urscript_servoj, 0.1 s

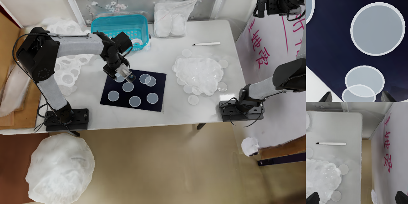R joints -12 75 97 -85 -7 -13, 268 -442 319, 47 2 -88, 3 -100 0, 95. L joints -50 102 62 -45 0 85, 211 161 37, 6 -6 -100, -70 71 -9, 62. Camera -286 13 872, 37 -1 -93, -6 -100 -1
servoj([-0.2124, 1.3156, 1.6954, -1.4765, -0.1168, -0.2186]) # right
rq_move(0) # right
servoj([-0.8686, 1.7838, 1.0859, -0.7902, -0.0086, 1.4922]) # left
rq_move(87) # left

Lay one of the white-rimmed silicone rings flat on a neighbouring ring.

servoj([-0.8716, 1.7958, 1.0813, -0.8206, -0.0084, 1.4968]) # left
rq_move(90) # left
